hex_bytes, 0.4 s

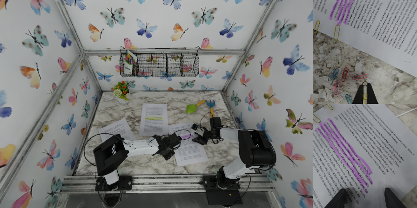R 278 875 408, -55 79 27, 44 1 90, 59. L 75 842 290, 26 94 20, 58 2 -82, 7. Camera 890, 0 78 63, 100 0 0

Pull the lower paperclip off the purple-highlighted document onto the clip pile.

8008008008008008005F377685884E7937F1938F80
